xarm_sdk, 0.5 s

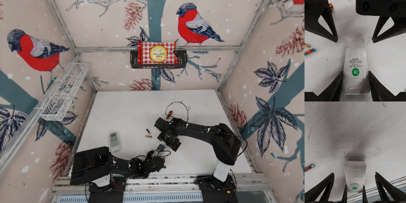R 210 -48 49, 1 3 -100, -63 -78 -3, 90. L 144 5 29, 58 -49 -65, -63 -77 3, 54. Camera -117 55 875, 64 -1 -77, -1 -100 0
right.set_servo_cartesian([210.3, -48.2, 49.1, -178.5, 0.5, -39.0])
right.set_gripper_position(820)
left.set_servo_cartesian([144.1, 5.1, 28.8, 177.8, -49.6, -37.6])
left.set_gripper_position(496)

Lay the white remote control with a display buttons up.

right.set_servo_cartesian([212.6, -64.1, 135.0, -155.4, -1.4, -35.6])
right.set_gripper_position(824)
left.set_servo_cartesian([160.4, 7.4, 89.2, 143.5, -45.6, -9.0])
left.set_gripper_position(363)
